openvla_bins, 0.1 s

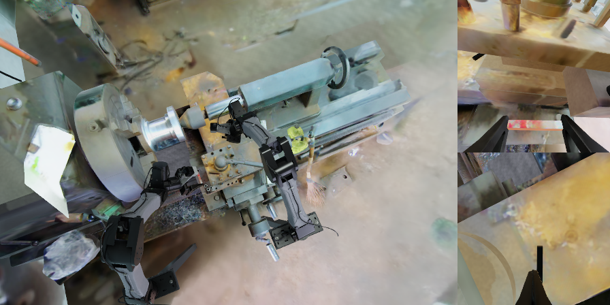R -8 -78 1129, -40 22 89, 7 -96 27, 0. L -134 114 1032, 83 -14 54, 39 84 -37, 63. Camera 2098, -1 -24 -97

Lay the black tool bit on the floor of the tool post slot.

129 127 129 129 129 129 0 128 128 128 129 128 127 126
